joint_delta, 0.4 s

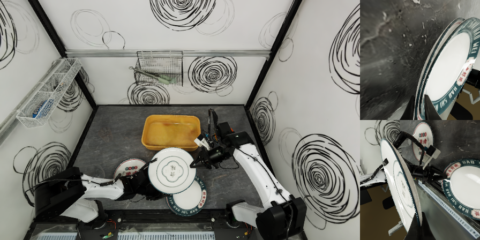R joints 15 70 66 -77 -55 12, 159 -117 243, -13 81 -57, 8 -57 -82, 3. L joints -60 84 22 15 22 -68, 108 1 25, 0 -73 -68, 1 -68 73, 11. Camera -133 -57 883, 65 -1 -76, -1 -100 1

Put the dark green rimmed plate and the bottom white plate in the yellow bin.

R500500500500500500497 L506483493506517497489
